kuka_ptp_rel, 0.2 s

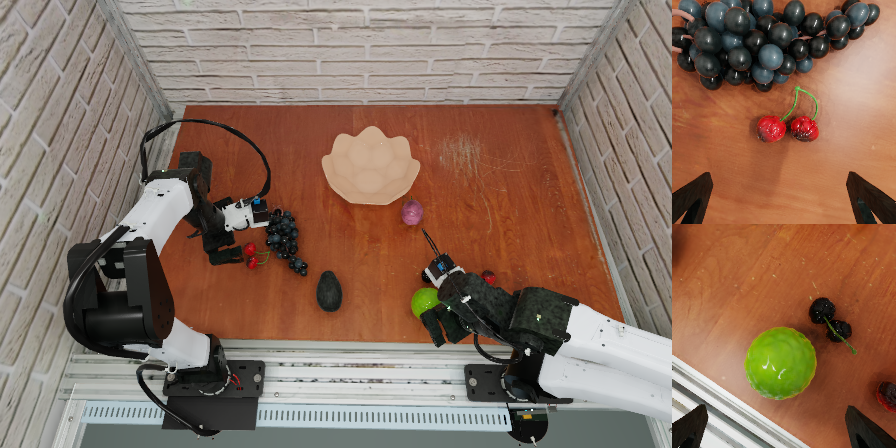R joints 63 44 31 -51 14 28, 124 -154 98, 41 27 -87, 52 -85 -2, 92. L joints 4 89 60 -57 14 77, 276 282 86, 9 -24 -97, -96 -28 -2, 92. Camera -131 34 862, 50 3 -86, 2 -100 -2

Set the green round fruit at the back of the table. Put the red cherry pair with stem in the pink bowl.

R: PTP_REL {A1 0.05, A2 0.12, A3 0.00, A4 0.08, A5 0.05, A6 0.06}
L: PTP_REL {A1 0.03, A2 -0.09, A3 -0.05, A4 -0.07, A5 -0.05, A6 -0.06}
